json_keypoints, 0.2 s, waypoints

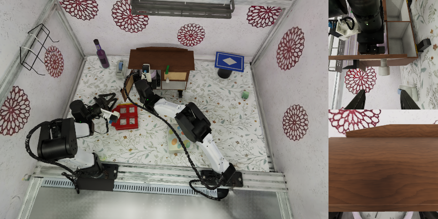R 504 94 157, 99 4 -10, 4 -100 -2, 93. L 341 252 146, 74 -67 -8, -5 6 -100, 45. Camera -122 -21 935, 46 1 -89, 5 -100 1
{"right": {"points": [384.6, 88.9, 169.8, 501.8, 150.2, 158.4, 505.9, 37.0, 156.1]}, "left": {"points": [252.3, 332.1, 154.7, 339.8, 254.1, 113.3, 342.8, 250.1, 177.9]}}

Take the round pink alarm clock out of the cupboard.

{"right": {"points": [403.1, 89.3, 165.4, 519.5, 151.4, 150.8, 524.6, 38.2, 150.1]}, "left": {"points": [252.3, 332.1, 154.5, 339.8, 254.2, 112.6, 342.9, 250.1, 178.2]}}
